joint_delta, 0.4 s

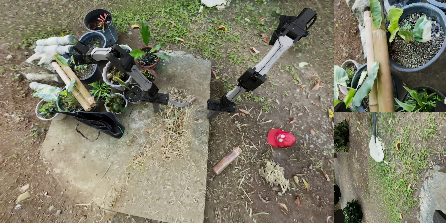R joints -33 88 114 -68 -18 67, 345 -416 884, 76 -13 -63, -64 -1 -77, 94. L joints 72 121 92 -16 -4 43, 164 797 604, 15 69 -71, 56 -65 -52, 95. Camera -410 110 1578, 28 3 -96, 13 -99 1

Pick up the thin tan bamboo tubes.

R570466554442477489501 L546543477589488532500
